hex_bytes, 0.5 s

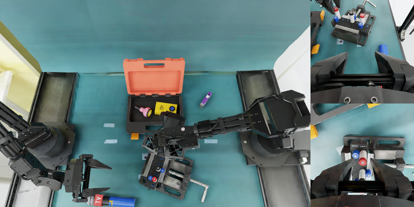R 18 768 150, 2 100 1, 95 -1 -32, 33. L -184 745 53, 85 53 1, 1 2 -100, 60. Camera 873, -2 91 42, 100 2 0

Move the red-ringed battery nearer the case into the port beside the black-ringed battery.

7F68038088008008008D5800800800800800800328
